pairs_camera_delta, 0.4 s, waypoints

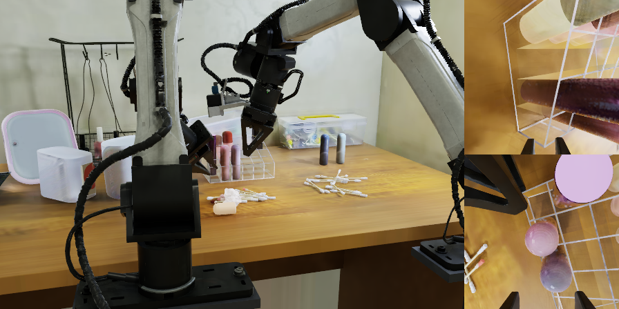R 32 -13 948, -31 93 20, 2 -20 98, 40. L -47 26 929, 50 53 68, 76 -65 -6, 15. Camera 292, 0 -97 -25

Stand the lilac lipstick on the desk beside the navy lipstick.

R: position x=-22 y=-2 z=+6 rotation rx=+2.5 ry=+1.0 rz=+0.5 grip=+1 | L: position x=+0 y=+0 z=-1 rotation rx=-0.7 ry=+0.3 rz=-0.3 grip=-2
